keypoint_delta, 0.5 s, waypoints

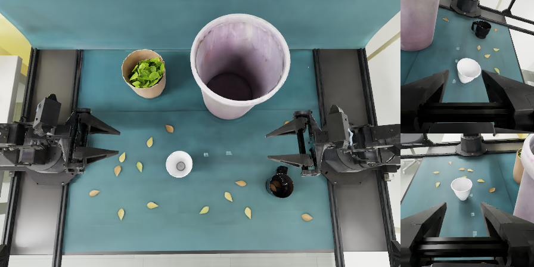R 179 610 104, -96 29 -5, -3 6 100, 46. L -205 612 115, 95 32 -1, 8 -25 -96, 46. Camera 848, 1 98 22, 100 -1 0

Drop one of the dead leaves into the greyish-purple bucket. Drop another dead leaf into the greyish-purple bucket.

R450523474562597490565606480 L485518501462586509411609496
